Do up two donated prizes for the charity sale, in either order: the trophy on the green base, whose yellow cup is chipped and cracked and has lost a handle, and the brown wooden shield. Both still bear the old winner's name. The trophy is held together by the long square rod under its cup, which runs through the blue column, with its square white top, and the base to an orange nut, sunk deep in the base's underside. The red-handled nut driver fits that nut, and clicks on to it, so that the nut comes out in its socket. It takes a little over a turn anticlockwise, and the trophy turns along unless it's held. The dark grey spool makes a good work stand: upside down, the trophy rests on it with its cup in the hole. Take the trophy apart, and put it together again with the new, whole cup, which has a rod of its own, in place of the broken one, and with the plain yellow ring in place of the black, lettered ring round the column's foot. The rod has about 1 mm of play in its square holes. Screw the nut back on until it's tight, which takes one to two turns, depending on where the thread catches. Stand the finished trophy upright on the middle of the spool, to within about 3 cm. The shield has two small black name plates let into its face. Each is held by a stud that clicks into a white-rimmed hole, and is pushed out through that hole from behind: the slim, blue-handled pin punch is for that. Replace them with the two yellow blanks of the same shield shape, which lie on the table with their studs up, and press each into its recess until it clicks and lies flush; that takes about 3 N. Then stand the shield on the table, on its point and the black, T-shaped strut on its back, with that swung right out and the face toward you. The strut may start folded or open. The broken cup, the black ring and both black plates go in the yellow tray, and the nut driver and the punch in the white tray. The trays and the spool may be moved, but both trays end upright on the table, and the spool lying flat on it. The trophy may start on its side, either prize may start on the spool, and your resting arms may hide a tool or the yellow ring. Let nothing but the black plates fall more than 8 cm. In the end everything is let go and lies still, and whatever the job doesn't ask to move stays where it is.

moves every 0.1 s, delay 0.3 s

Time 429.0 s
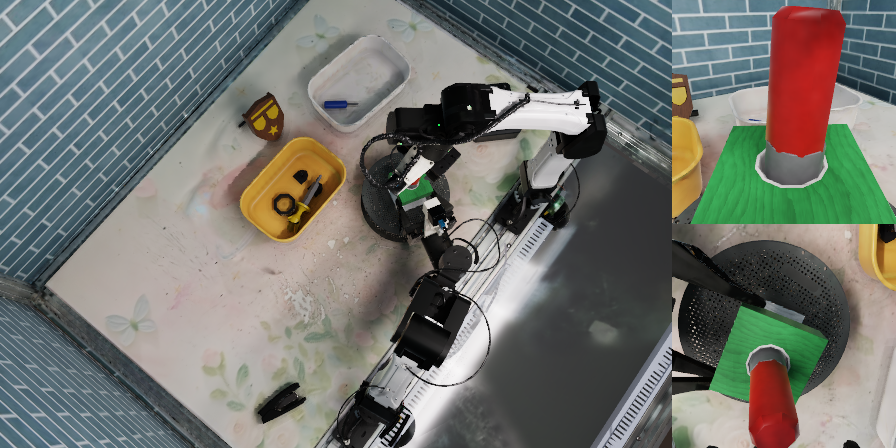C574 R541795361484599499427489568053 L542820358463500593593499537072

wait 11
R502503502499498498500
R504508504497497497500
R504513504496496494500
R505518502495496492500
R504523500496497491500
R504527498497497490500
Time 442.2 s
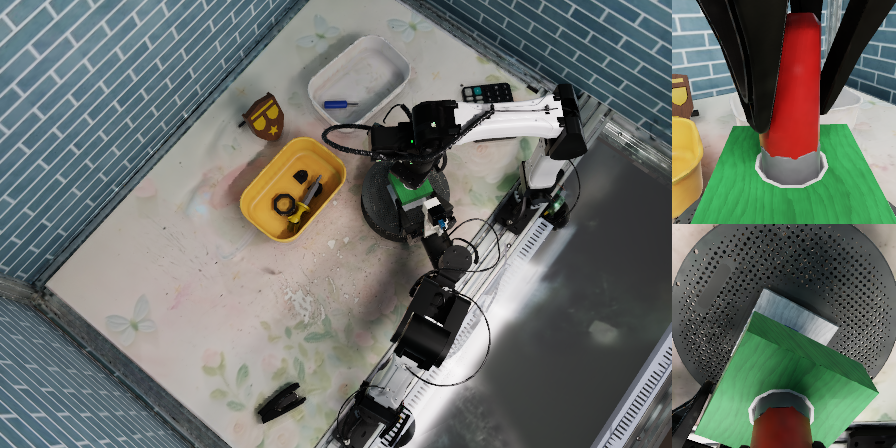C574 R540809361499600500576501564026 L542820358463500593593499537072

R500506498498584500490
R500505498498562500490
R500505498498540500490
R499505498498521500490
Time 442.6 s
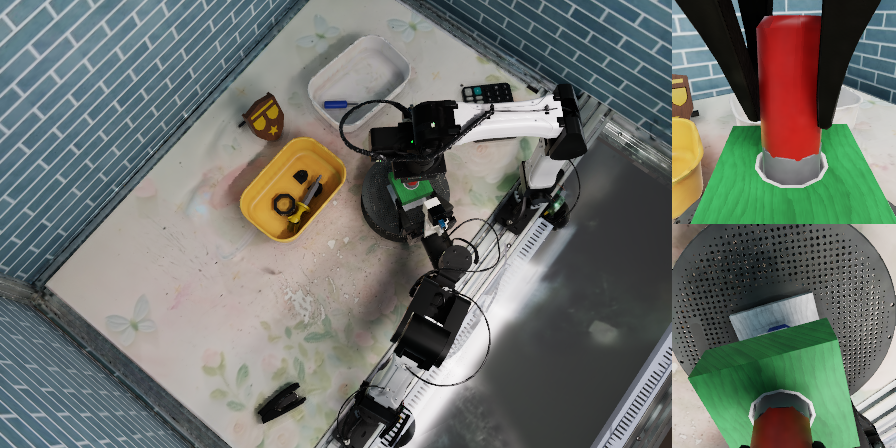C574 R540810362499600500600501492026 L542820358463500593593500537072

R499506498499512500490
R500500500500500500490
R500500500500500500490
hold
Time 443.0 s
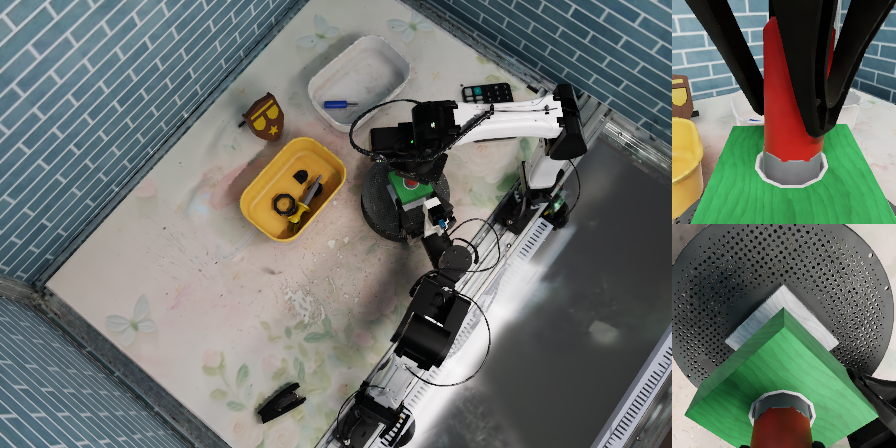C574 R540810362499600501593501462026 L542820358463500593593500537072

hold
hold
hold
hold
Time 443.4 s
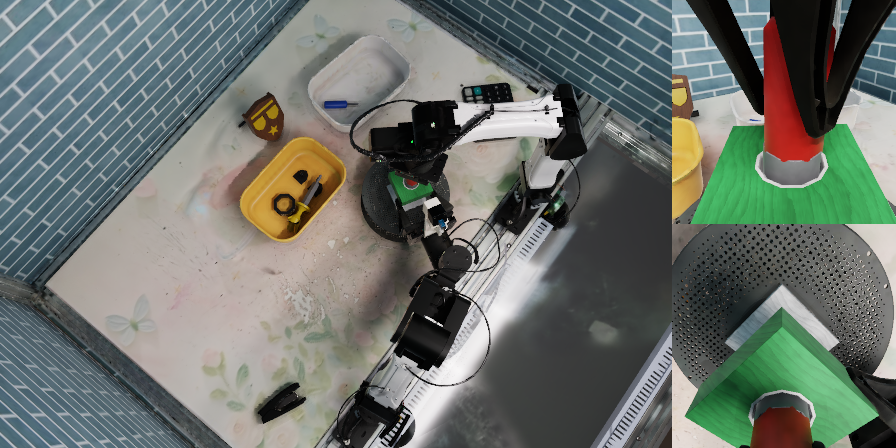C574 R540810362499600501593501463026 L542820358463500593593500537072

hold
R499500500500501501524
R499500500500501501524
R499500500500501501520
R502499500
R504498500
R504498500
R504497500500478499500
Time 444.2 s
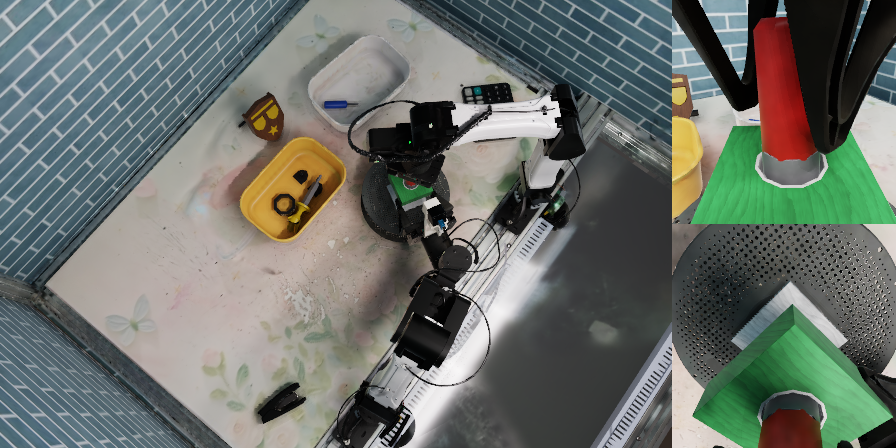C574 R539810362498600501593502463048 L542820358463500593593499537072

R504497500500456499500
R504497500500437499500
R504497500500427499500
R504497500500422499500
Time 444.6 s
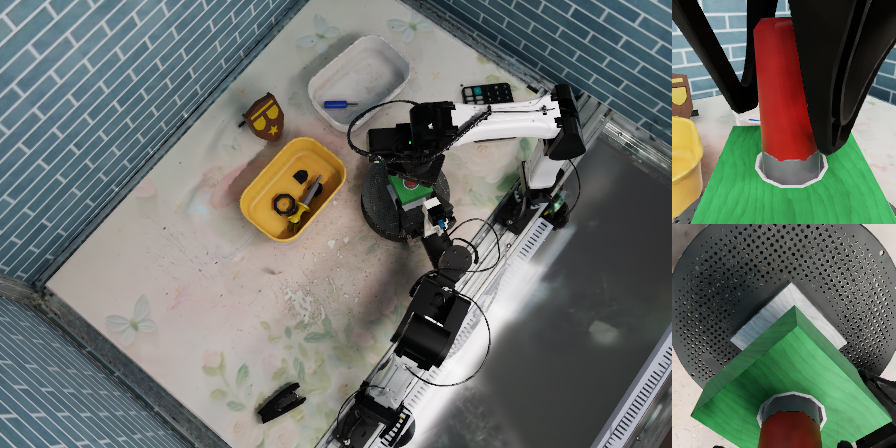C574 R539811362498600501597502475048 L542820358463500593593499537072

R503497500500420499500
R503497500500419499500
R503497500500419499500
R503497500500418499500
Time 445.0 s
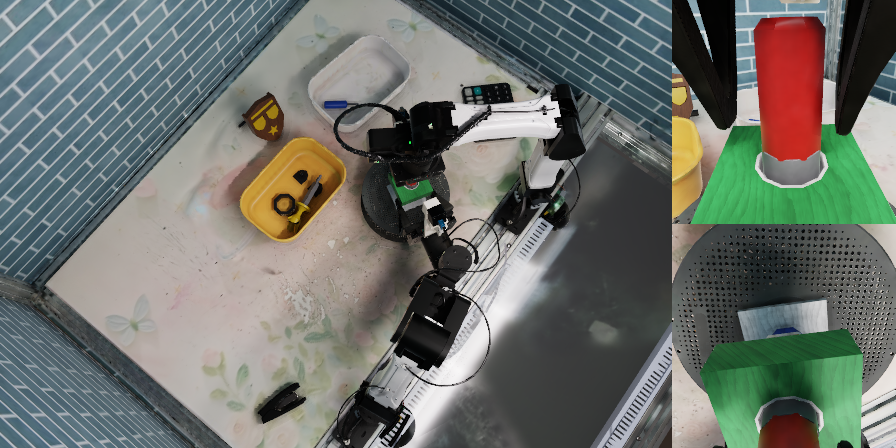C574 R539811361499600500594501535048 L542820358463500593593499537072

R502497500500418499500
R502497500500418499500
R501497500500418499500
R501497500500418499500
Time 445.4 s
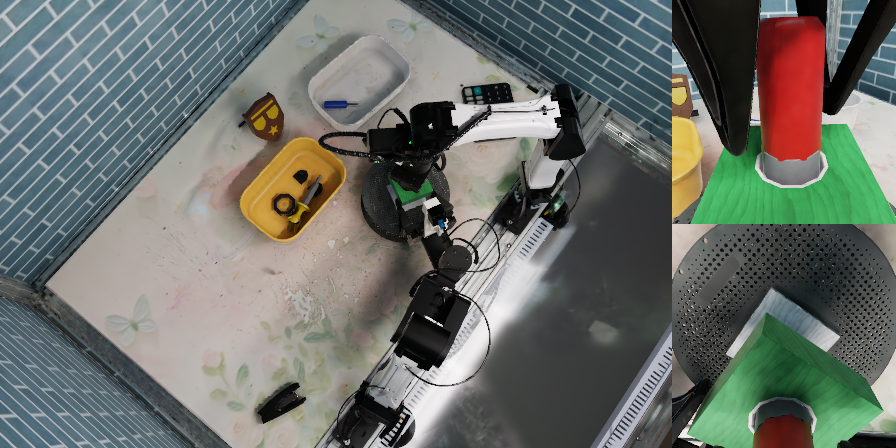C574 R540811361501600500534500594048 L542820358463500593593499537072

R501497499499418499500
R501497499499418499500
R501497499499418499500
R500497498499440499500
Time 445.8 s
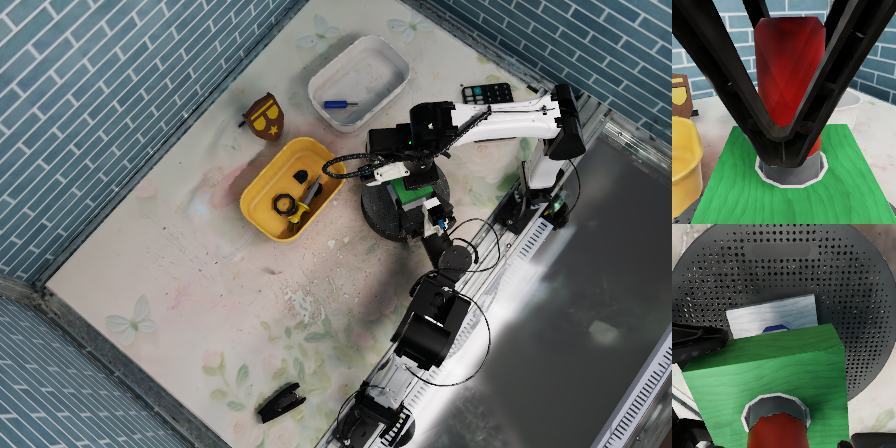C574 R541811361501600501459500591048 L542820358463500593593499537072

R500497497498462500500
R499497496498480500500
R499497496497489500500
R499497496497493501460
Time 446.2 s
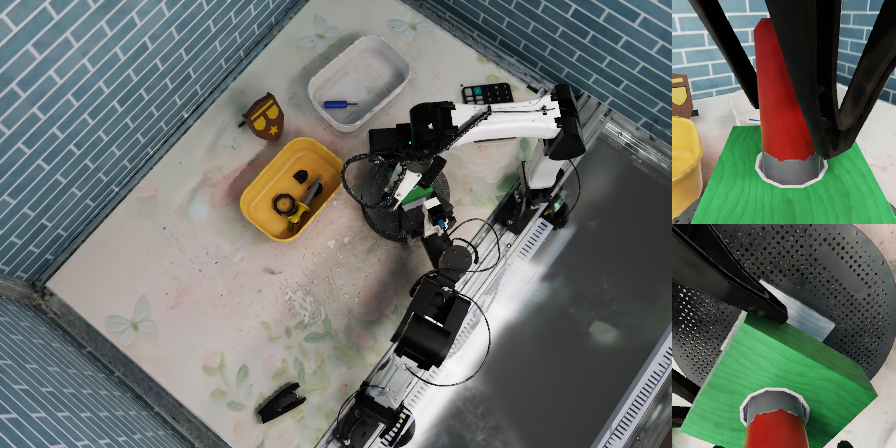C574 R541811362502600502414500550048 L542820358463500593593499537072

R499497496497496501460
R499497496497497501472
R497497497498498501476
R497497497498499501476
